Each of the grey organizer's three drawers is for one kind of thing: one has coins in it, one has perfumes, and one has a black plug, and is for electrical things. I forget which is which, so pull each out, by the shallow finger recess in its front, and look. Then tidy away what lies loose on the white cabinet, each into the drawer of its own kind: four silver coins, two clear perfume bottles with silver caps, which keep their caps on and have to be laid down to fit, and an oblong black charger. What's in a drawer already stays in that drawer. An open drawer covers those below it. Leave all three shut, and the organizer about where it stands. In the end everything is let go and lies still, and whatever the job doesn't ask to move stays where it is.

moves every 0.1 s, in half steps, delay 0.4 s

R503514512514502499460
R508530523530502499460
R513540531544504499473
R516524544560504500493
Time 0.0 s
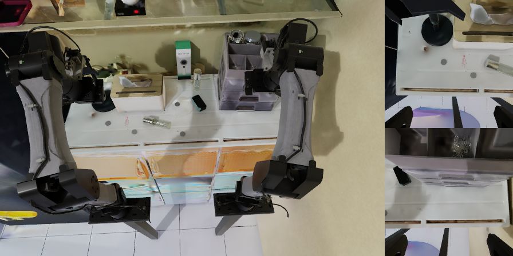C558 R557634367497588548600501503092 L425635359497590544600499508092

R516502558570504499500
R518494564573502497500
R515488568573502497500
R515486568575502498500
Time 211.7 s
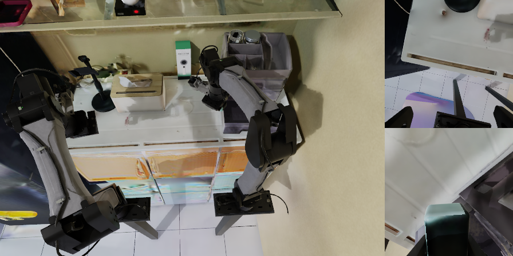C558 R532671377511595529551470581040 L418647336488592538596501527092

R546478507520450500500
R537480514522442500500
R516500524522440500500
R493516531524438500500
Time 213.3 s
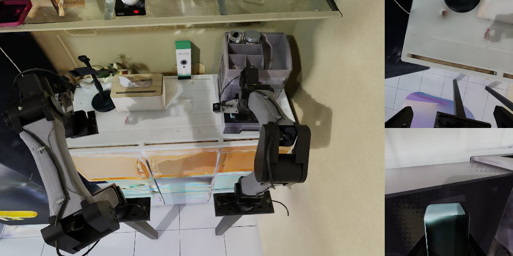C558 R553685378506592539501461592040 L418647336488592538596501527092

R480498516511496513500
R480492516511496513500
R480488514511496513500
R480488514511496513500
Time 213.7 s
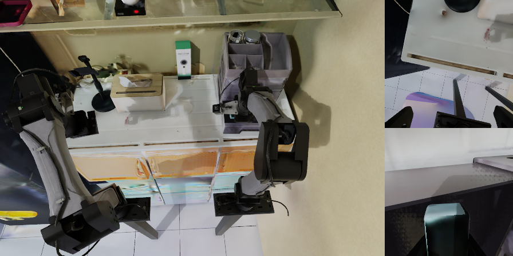C558 R553688379506592540500460592040 L418647336488592538596501527092

R481488512511496513500
R481488512511496511500
R481490512509496511500
R481488512509496511500
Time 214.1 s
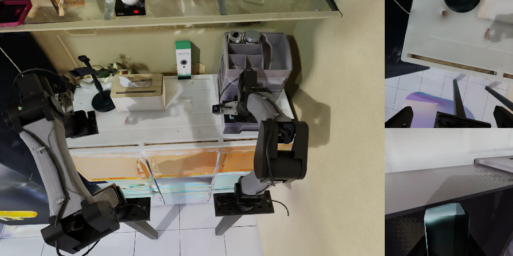C558 R553688380505591540500460592040 L418647336488592538596501527092

R481488512509496511500
R481488512509496511500
R481488512511496511500
R481488512509496511500
R483488510509496511500
R483488508509496511500
R485488509509496511500
R485488509507496509500
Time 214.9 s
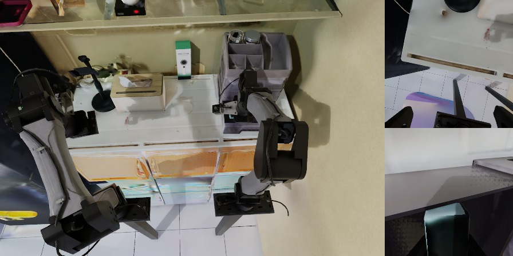C558 R552688380505591541500459591040 L418647336488592538596501527092

R487490507507498509500
R487488507507498509500
R487488507507498509500
R487488507507498509500
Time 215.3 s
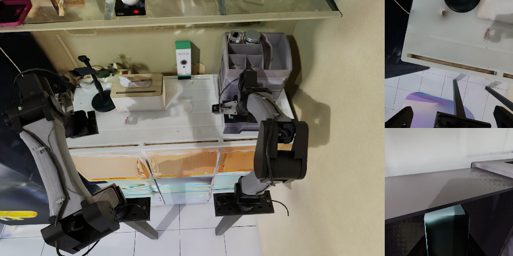C558 R552688380503591541500459591040 L418647336488592538596501527092

R487488507507498509500
R487488507507498509500
R489488507507498507500
R493490505508498505500
R498490504506500503500
R498490502
R500488504
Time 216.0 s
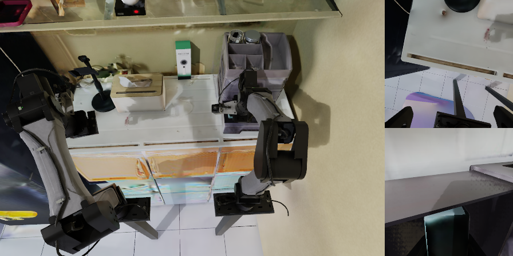C558 R551688380501591542500458591040 L418647336488592538596501527092

R500488504
R500488502
R500488504
R500488504
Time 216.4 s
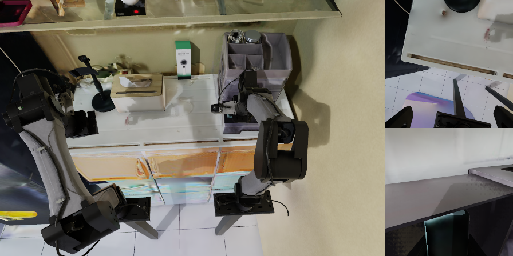C558 R550688381500591542500458591040 L418647336488592538596501527092

R500488504
R500488504
R500488504504500500514
R500490502504500500508
R500490502
R500492500
R500494498
R500494498
R500496498
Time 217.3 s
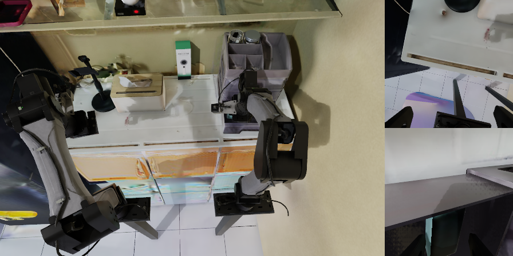C558 R550688381500590543500457590048 L418647336488592538596501527092

hold
hold
hold
hold
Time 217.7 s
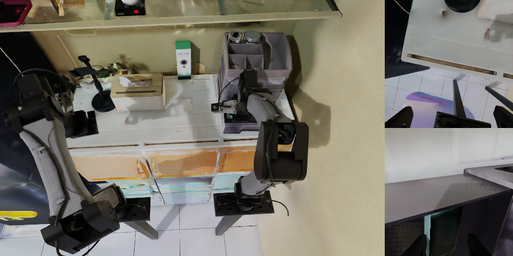C558 R550687381500590544500456590048 L418647336488592538596501527092

hold
hold
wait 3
R501472492
R501442486
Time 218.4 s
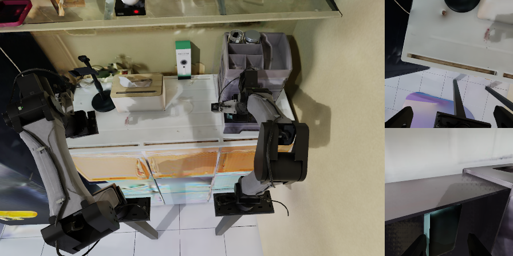C558 R550687381500590544500456590048 L418647336488592538596501527092

R503406466501510508500
R507382450505518515500
R509402431506530523500
R508432418503536530500
R506468418499540534540
R504488424498542538540
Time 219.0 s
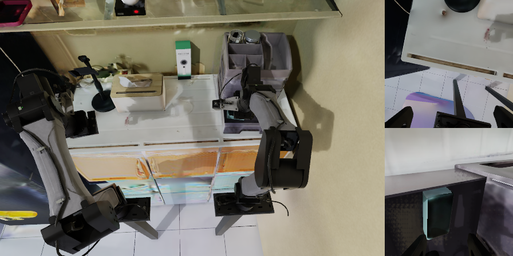C558 R551675379499588548504452587048 L418647336488592538596501527092

R499510430496542540525
R497516435498542542500
R497518449500544542500
R500520460502544542500
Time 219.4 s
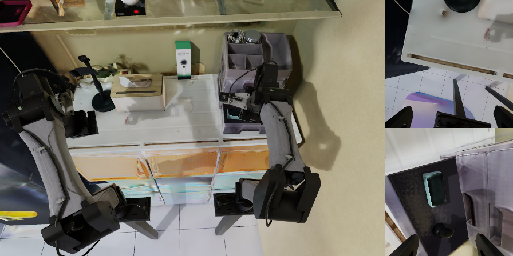C558 R554662368498582556527446580087 L418647336488592538596501527092

R503526472502544542500
R506532481502544542500
R505532486506544541500
R509528493510544539500
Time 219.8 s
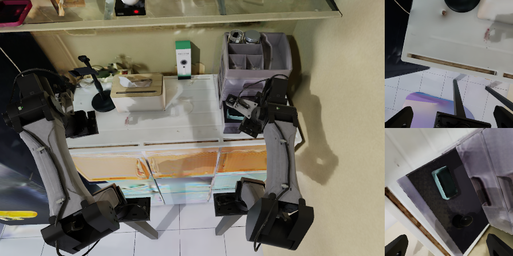C558 R555663359496580560553451569091 L418647336488592538596501527092

R509524493514544538500
R509520493516542538500
R507514493516542538500
R507508493514542538500
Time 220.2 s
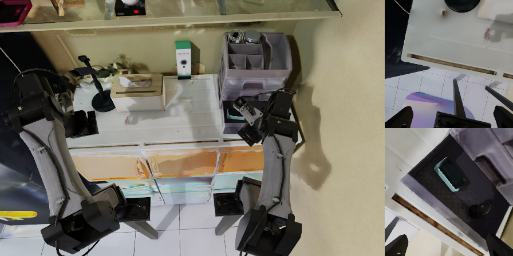C558 R557669354495578562576463554091 L418647336488592538596501527092

R509502493512544537500
R511502493510544539500
R511512491510544539500
R511522491512542539500
